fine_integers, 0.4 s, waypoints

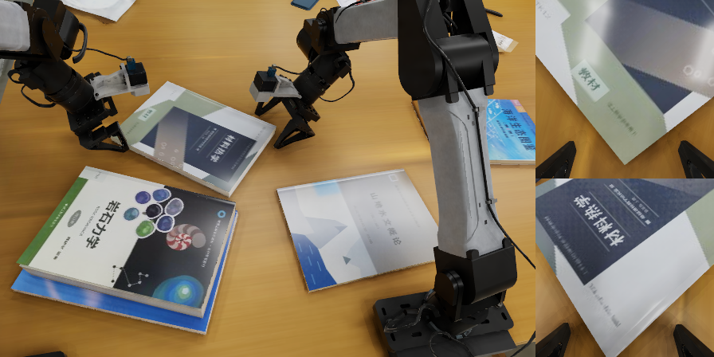R 415 -128 17, -15 63 -76, 97 23 0, 95. L 420 167 35, 12 -40 -91, -97 -24 -3, 95. Camera -112 28 567, 58 -18 -80, -18 -98 9
41504,-12772,1671,-15630,-19839,-5845,9460,41970,16726,3483,22437,-17594,5152,9460

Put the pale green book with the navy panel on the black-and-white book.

41371,-12414,1446,-15702,-19800,-5629,9460,41621,16595,1708,22327,-17561,4600,9459
